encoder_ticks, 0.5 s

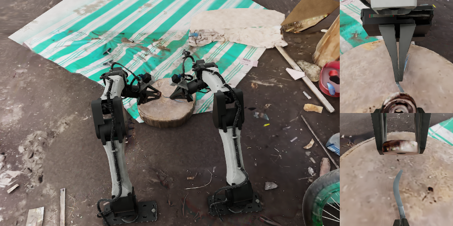R joints 6 145 127 -70 -61 -86, 477 -3 96, -7 87 -49, 100 7 -2, 1. L joints 3 136 114 -66 69 89, 473 70 132, 6 -93 -37, -100 -6 -1, 31. Camera -128 44 878, 55 -3 -83, -8 -100 -2
2118,3699,3499,1250,1356,1066,1,2086,3601,3350,1294,2828,3056,31

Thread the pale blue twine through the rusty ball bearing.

2118,3699,3499,1250,1356,1066,0,2076,3605,3347,1313,2827,3043,0
